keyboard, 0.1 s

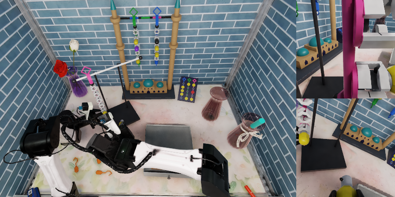R -134 589 353, -7 39 92, 90 -38 23, 21. L -262 703 506, 88 0 47, 47 -2 -88, 20. Camera 847, -2 76 65, 100 3 0

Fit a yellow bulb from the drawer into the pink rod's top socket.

R> a4 r4 w2 i2 q3 l2 x11 L> x11
